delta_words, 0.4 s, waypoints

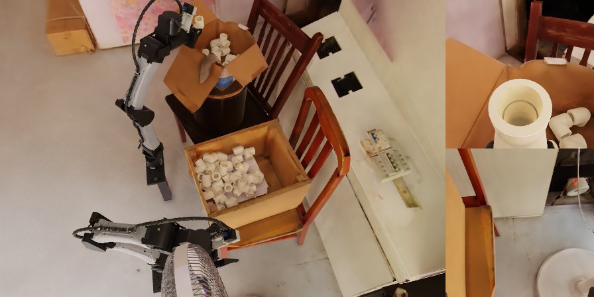R 32 1040 256, 84 53 11, 13 0 -99, 93. L -100 828 1020, 51 32 80, 84 2 -55, 32. Camera 1348, 0 86 51, 100 0 0

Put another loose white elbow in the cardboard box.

R right 0 L right 52 down 5 away 95 tipaway 6 ccw 10 tipright 4 close 5
